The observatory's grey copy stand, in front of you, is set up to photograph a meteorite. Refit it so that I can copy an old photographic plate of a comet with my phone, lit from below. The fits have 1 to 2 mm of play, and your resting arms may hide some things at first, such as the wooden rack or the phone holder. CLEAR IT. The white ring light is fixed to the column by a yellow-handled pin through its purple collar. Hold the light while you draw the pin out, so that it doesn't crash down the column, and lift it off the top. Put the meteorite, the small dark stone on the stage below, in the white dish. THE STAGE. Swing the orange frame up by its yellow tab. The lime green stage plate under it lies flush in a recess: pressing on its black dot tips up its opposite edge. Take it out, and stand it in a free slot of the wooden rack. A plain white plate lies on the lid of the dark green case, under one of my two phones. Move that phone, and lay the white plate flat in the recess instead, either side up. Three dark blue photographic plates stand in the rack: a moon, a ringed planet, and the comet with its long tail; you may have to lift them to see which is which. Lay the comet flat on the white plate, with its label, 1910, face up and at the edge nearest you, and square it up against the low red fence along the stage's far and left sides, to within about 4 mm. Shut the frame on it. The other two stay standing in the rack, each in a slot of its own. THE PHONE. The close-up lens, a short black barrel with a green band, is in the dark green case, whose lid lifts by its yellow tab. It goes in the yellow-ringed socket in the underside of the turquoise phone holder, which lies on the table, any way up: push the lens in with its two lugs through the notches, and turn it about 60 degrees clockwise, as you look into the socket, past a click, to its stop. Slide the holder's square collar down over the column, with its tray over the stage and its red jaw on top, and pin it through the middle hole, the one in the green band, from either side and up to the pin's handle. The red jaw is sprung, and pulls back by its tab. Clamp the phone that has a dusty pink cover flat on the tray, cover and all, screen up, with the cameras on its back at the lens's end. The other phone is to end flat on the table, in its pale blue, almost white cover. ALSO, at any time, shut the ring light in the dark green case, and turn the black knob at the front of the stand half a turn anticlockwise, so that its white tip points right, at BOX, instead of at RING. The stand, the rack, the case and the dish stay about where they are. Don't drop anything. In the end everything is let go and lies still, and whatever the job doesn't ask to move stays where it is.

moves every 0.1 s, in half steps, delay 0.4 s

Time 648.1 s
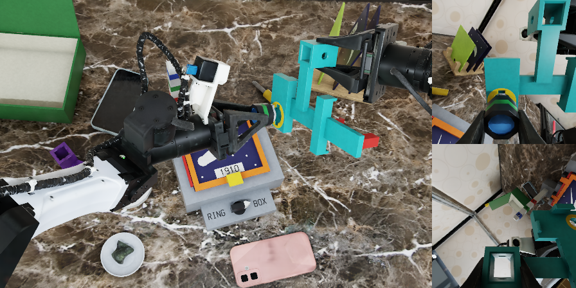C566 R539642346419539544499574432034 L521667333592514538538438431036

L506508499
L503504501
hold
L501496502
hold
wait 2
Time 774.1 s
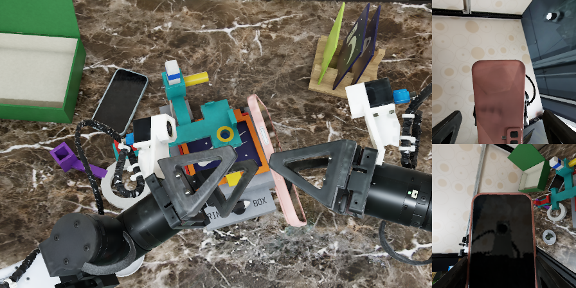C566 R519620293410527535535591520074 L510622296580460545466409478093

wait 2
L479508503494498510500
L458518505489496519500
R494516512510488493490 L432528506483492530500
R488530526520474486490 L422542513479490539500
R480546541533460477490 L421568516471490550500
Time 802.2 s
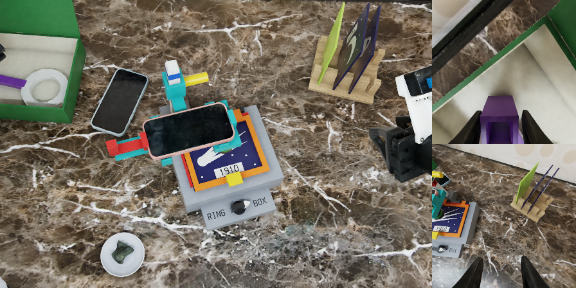C566 R566656324471566569592500539044 L384707377478595523566498575045

L501508497
L500508500
L501506502
L501506502
L501506502
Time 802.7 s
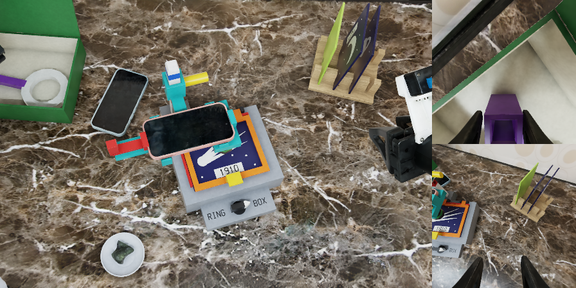C566 R566656324471566569592500539044 L383707376477595521566499575045

L501506502
L501506502
L501506502
L501506502
L501506502
L501504502
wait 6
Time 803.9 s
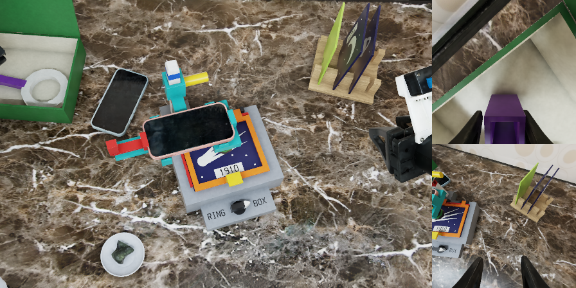C566 R566656324471566569592500539044 L383708375477595520566500575045

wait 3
L501484502
L502470499
L503452496
L504442489
L516426492503506501500
L529414495505514502500
L555396509517530507500
L583366529531546514500
L600350543542556518500
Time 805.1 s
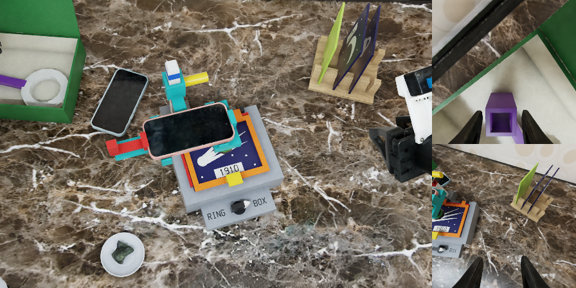C566 R566656324471566569592500539044 L383702377477595522566499575045

L605350552547560519500
L598364557549562519500
L595374554546562518500
L592378553546562518500
L596372551546562518500
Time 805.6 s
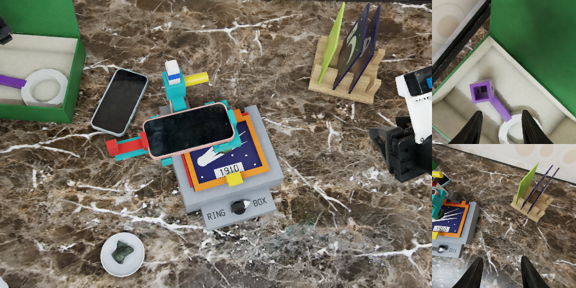C566 R566656324471566569592500539044 L395687380477590536580496560045

L591374547545558516500
L587376542543554515500
L576386534539548512500
L568386531538544510500
L559390525537538509500
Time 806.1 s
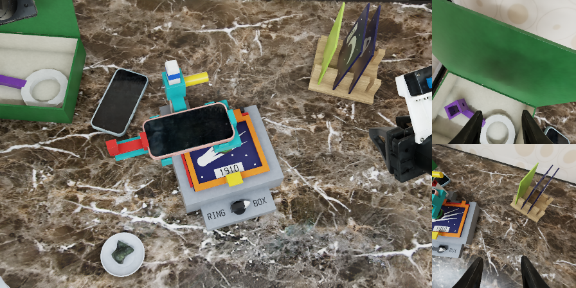C566 R566656324471566569592500539044 L412669390486577562596495528045

L551392522535534508500
L539408512529524504500
L529416506525518501500
L521432503520512499500
L518436500518510500500
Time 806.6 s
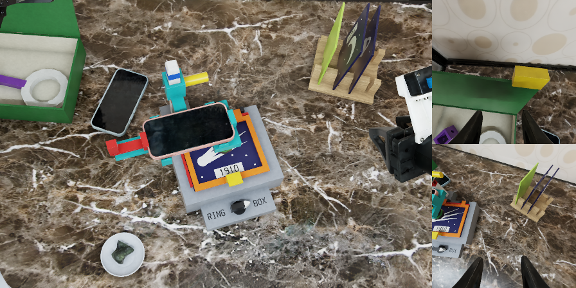C566 R566656324471566569592500539044 L423660397497567574600499504045

L517438498517510498500
L517438498517510498500
L514442498517508498500
L510452497513506500500
L506474499508504498500
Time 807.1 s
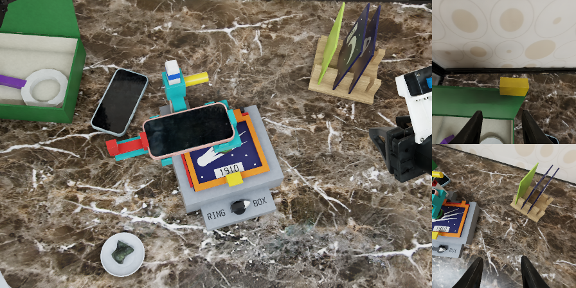C566 R566656324471566569592500539044 L425657398500564577600501499045

hold
L501518502
L498520501
L496520502
L496520502
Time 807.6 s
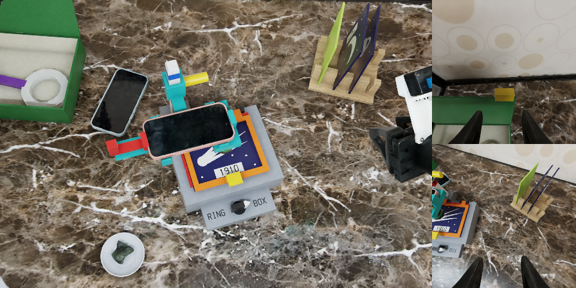C566 R566656324471566569592500539044 L428647398504556583600501494045

L496520502
L498520501
L498520501
L498518501
L498518501
L498518501
L500516500
L500512500
L499508498
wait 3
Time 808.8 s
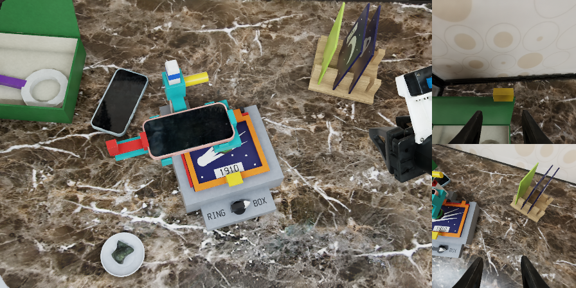C566 R566656324471566569592500539044 L428648398505557582600500494045

L500496500
L500496500
L502506514
L502516528
L503526543
L502524550
L501508544
L500492538509500500500
